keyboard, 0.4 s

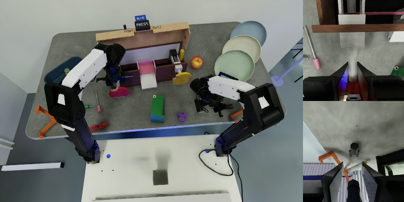R 357 760 385, 69 72 7, -9 -1 100, 33. L -173 699 458, -1 100 5, 98 0 18, 16. Camera 819, -1 88 47, 100 1 0

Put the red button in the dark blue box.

L> d2 s10 x3
